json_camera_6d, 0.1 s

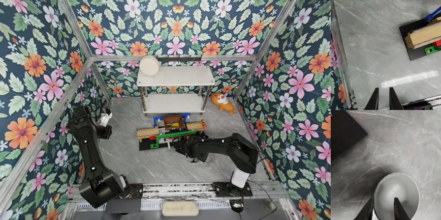R 242 282 869, 53 29 80, 75 29 -60, 30. L -311 125 741, 10 25 96, 98 14 -14, 17. Camera 908, 0 -63 -78
{"right": {"position": [0.242, 0.282, 0.869], "rotation": [0.404, -0.913, 0.059, 0.746, 0.291, -0.599], "gripper": 0.030}, "left": {"position": [-0.311, 0.125, 0.741], "rotation": [0.170, -0.958, 0.231, 0.980, 0.140, -0.143], "gripper": 0.017}}

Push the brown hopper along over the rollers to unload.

{"right": {"position": [0.236, 0.280, 0.862], "rotation": [0.419, -0.906, 0.055, 0.746, 0.309, -0.589], "gripper": 0.031}, "left": {"position": [-0.311, 0.125, 0.741], "rotation": [0.171, -0.958, 0.229, 0.980, 0.141, -0.142], "gripper": 0.017}}
